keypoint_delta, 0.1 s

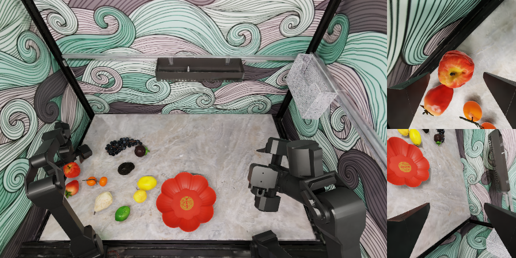R 184 513 293, -30 65 70, 19 -68 71, 86. L -568 824 469, -30 96 0, 68 21 71, 86. Camera 894, 0 76 65, 100 0 0

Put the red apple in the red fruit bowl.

R500500500501497503499503497 L496514501499501499499501500
